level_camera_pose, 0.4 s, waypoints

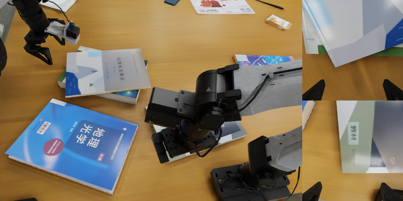R 117 499 224, -3 100 9, 94 -1 34, 95. L -270 491 550, 20 98 0, -19 4 -98, 95. Camera 567, 8 80 60, 100 -9 0
R529625306497600509594499534095 L433623387520598500481504402095

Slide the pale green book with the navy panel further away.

R531626303497598518598500518095
